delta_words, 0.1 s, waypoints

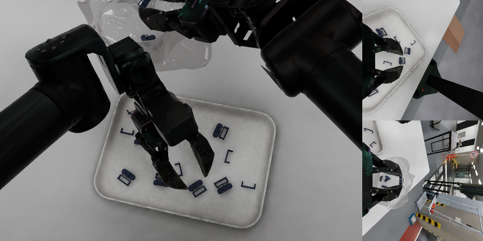R -107 701 507, -74 47 49, 52 -8 85, 27. L -36 814 221, 32 82 -48, -84 1 -55, 36. Camera 852, -7 92 37, 100 7 0

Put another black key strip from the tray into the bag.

R left 2 down 5 away 3 tipaway 0 close 12 L down 1 tipaway 0 open 1
